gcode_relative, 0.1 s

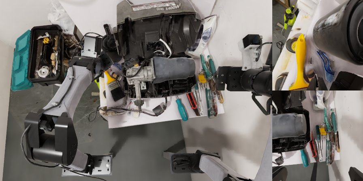R 280 -275 308, 48 1 -88, -1 -100 -2, 92. L 429 153 96, 46 -13 -88, 48 -80 37, 6. Camera 79 28 817, 30 -1 -96, -2 -100 1

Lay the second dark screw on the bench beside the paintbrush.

T2 G91 G1 X-0.2 Y-0.8 Z-4.3 A0.0 B0.0 C0.0 S0.1
